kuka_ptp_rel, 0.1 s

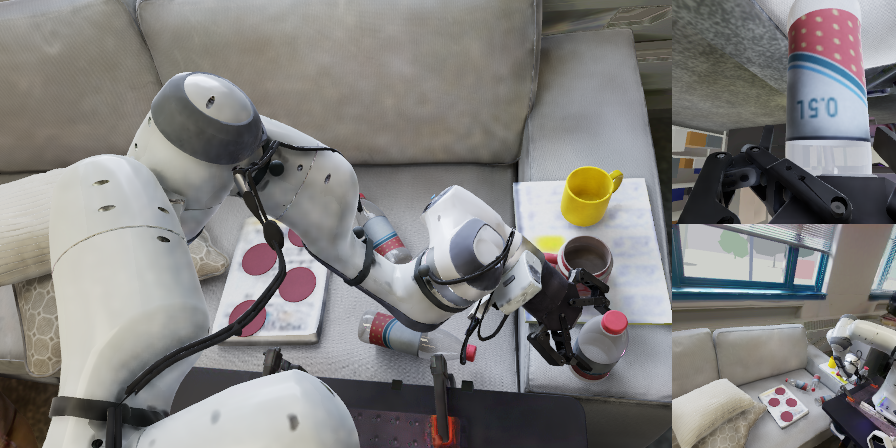R joints 31 84 -42 -123 8 163 119, 305 -352 184, -40 -69 -60, 87 -50 -1, 84. Camera 0 -212 1069, 48 30 -82, 15 -95 -26

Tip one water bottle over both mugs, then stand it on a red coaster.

PTP_REL {A1 0.04, A2 -0.04, A3 0.01, A4 -0.05, A5 0.01, A6 -0.01, A7 0.01}
